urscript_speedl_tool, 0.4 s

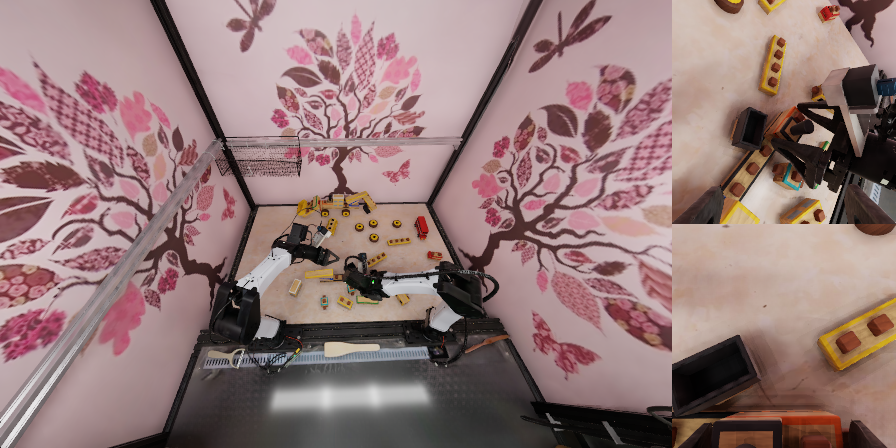R 117 819 387, -3 72 70, 100 0 5, 74. L -17 704 408, 81 57 15, 53 -59 -61, 68. Camera 871, 0 77 64, 100 0 0

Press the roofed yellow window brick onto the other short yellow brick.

speedl(in_tool([0.011, 0.005, -0.094, 0.00, -0.01, -0.02]), a=5) # right
rq_move(50) # right
speedl(in_tool([-0.167, -0.072, -0.142, 0.90, 0.00, -0.03]), a=5) # left
rq_move(69) # left
